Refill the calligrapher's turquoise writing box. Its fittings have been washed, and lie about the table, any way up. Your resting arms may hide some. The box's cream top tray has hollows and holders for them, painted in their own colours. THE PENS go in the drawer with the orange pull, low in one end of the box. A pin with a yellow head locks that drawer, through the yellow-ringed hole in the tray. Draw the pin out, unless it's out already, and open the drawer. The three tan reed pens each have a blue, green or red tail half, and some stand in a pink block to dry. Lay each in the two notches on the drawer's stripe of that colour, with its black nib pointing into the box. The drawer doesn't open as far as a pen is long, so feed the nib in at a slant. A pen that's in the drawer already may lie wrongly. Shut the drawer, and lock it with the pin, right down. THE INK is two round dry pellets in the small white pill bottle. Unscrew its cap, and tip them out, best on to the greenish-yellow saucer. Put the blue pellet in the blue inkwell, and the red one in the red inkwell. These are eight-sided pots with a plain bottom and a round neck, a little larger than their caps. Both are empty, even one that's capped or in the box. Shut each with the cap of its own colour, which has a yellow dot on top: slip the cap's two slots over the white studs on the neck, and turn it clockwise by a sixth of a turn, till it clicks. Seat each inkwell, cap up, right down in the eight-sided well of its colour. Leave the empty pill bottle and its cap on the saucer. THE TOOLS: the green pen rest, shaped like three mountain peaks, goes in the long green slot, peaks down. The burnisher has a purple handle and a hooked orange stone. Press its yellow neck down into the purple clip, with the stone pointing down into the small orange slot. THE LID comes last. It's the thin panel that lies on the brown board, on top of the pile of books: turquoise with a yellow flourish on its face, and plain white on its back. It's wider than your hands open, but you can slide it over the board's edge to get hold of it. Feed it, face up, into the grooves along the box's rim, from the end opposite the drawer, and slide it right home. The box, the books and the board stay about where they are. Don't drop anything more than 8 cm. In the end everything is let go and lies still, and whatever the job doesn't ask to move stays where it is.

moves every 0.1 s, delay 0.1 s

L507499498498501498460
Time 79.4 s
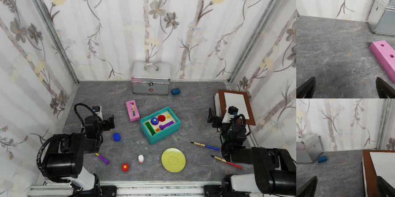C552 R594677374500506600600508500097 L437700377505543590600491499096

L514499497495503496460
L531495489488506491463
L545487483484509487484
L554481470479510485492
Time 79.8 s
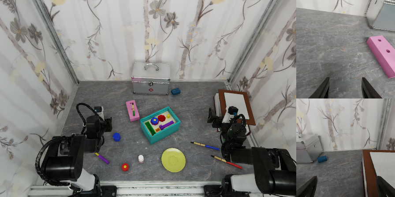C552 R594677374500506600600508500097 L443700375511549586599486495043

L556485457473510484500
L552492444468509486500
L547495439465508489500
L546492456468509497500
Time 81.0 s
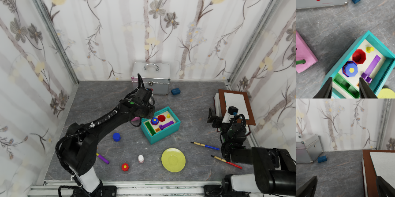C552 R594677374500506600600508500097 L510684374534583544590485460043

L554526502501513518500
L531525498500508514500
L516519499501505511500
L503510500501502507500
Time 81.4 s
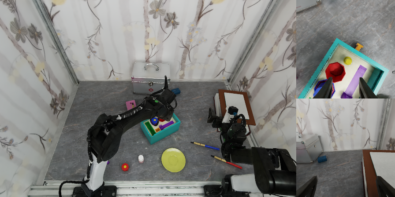C552 R594677374500506600600508500097 L526692373528587540586496448043

L499503501502501505500
L499500502501500503500
L499500502
hold
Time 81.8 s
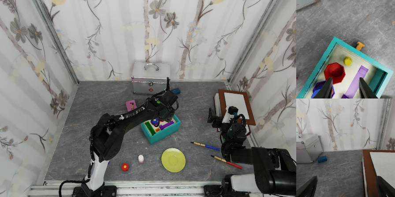C552 R594677374500506600600508500097 L525692374527587541586498448043

hold
L507505507502501502500
L515510512
L514517513
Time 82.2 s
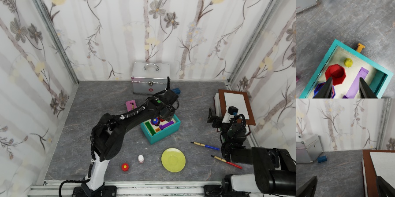C552 R594677374500506600600508500097 L527692376526587542586500448043

L510520511
L504517506
L504512506
L503507505
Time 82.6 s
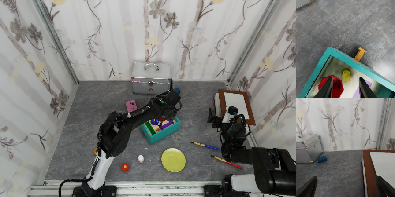C552 R594677374500506600600508500097 L529698378525588541585501447043

L502505504
L501505503
L500505501
L499506501
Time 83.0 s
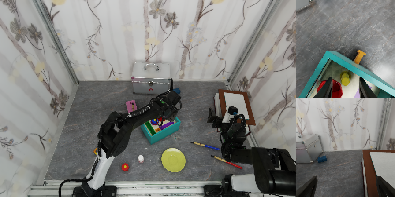C552 R594677374500506600600508500097 L530698379525587542585500447043

L499505501
L499505501
L498505500
L499504500
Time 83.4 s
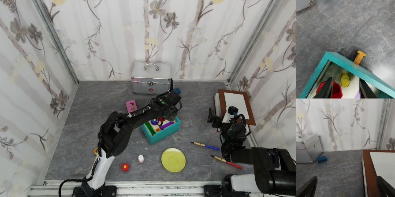C552 R594677374500506600600508500097 L530699379526587542585500447043

L499502500
hold
hold
hold
L500500499500500500460
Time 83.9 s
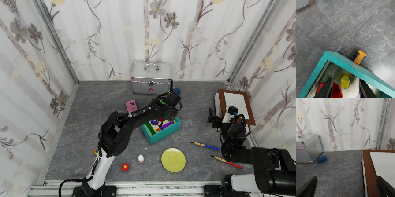C552 R594677374500506600600508500097 L530699379526587542585500447043

L500500499500499500460
L500500500500499500478
L499500500500499500488
L499499500500499500488
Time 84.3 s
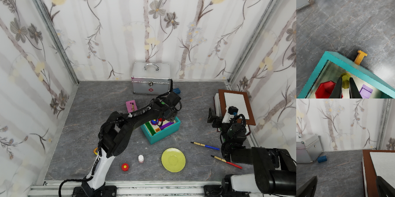C552 R594677374500506600600508500097 L530699379525587542585501447013

L499499500500500500488
L500500500
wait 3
L500495500
L500490500
L499488499
L498485498
L499479498
L499472498
L498466498
L498464498
R492499501500497500460 L497463498
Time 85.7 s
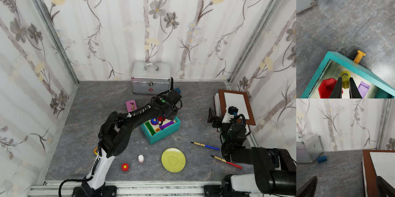C552 R594677374500506600600508500097 L530695379525588542585501447013

R483498502499494500460 L498462498
R459496502499486501460 L498462498
R438493501498478501473 L499462499
R420487496498471502482 L499466499
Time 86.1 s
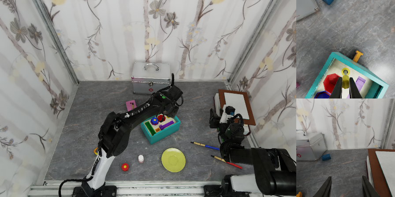C552 R584677373489508599599508511037 L530688379525588541585501448013

R413484491497468502495 L499470499
R410486481496466502500 L498468498500499499490
R410490473494466502500 L497464497
R414492463492466501500 L491461494493496495490
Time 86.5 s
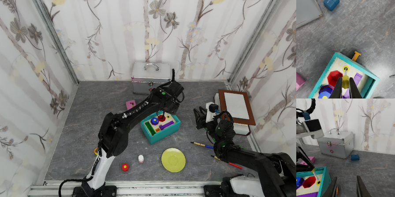C552 R553671367451509587587510548032 L530677379526586543585500448013

R417491456492466501500 L484467489487494492490
R427489452493468501500 L472481476474488486490
R434490450493470500500 L461490468464483481490
R453494460494477499500 L457485458458477475490
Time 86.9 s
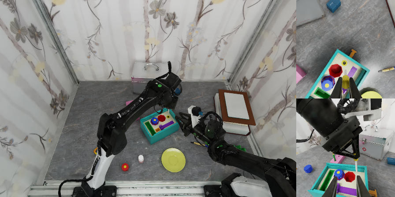C552 R529668352425512565566514574032 L522676376530592527591481463013

R468495469495483499500 L460472449456474471490
R484497483497491500500 L471461447458475469490
R492497491498495500500 L480458448461477469490
R495495495499497501500 L489464456468483475490
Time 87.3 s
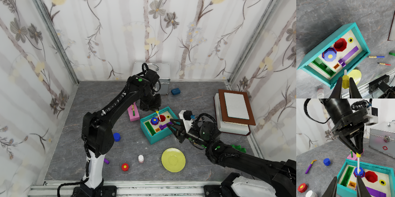C552 R524668347420515557559516579032 L509671367545589506589455497013

R496494497 L495471464475488481490
R496492497 L502475475484494486490
R496492497 L504479481490497490490
R497492498 L503480485495499493490
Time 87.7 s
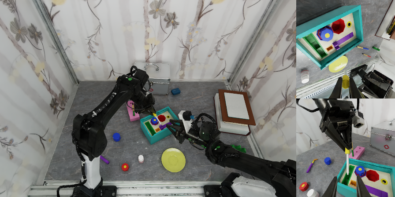C552 R524668347419516557559517579032 L508669361556583495582446516013

R498494499 L501481488497499494490
R499497499 L500482489498500495490
L500482489499500495490
L499484491499500496490
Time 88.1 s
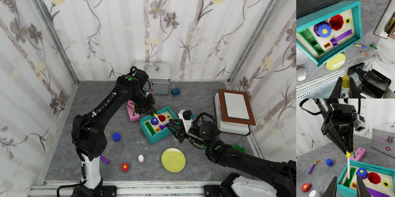C552 R523667346418515556558517580032 L509667359558581494581444518013

L499489494
L499496497
hold
L500502501
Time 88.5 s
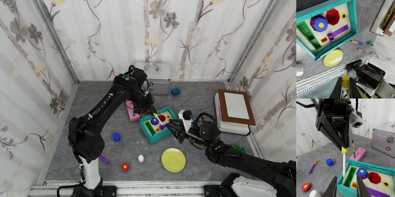C552 R523667346418515556558517580032 L508664357560580493579442519013

L500502502
L500502502
L500502502
L501502502
L501502502
L501502502
L501501502
L501502502
R487500506500500501500 L501501502
R473500511500500502500 L501501502
R470501516 L501501502
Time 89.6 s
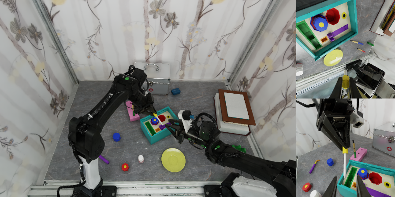C552 R520667346417516553555517581032 L508664357560580493579442519013

R476500518501502502500 L501502502
R489496516503504503500 L500502501
R494494513503504503500
R498496509503503502500
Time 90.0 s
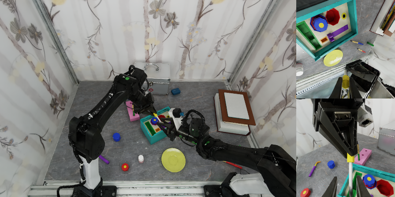C552 R513668350417516553555518581032 L508664358560580493579442519013

R499497507502503501500
R500498505
R500499505
R500499505
